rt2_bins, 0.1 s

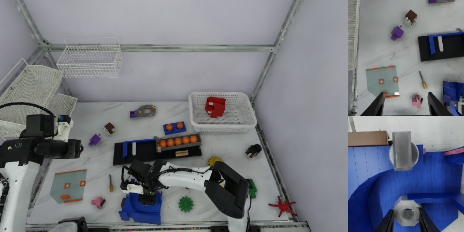R 133 65 47, -12 29 -95, 98 -13 -16, 34. L 251 323 267, 51 0 -86, 0 -100 0, 58. Camera -120 -41 891, 65 -2 -76, -2 -100 1

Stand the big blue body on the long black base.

0 132 129 138 131 119 132 255 128 128 128 128 128 128 101
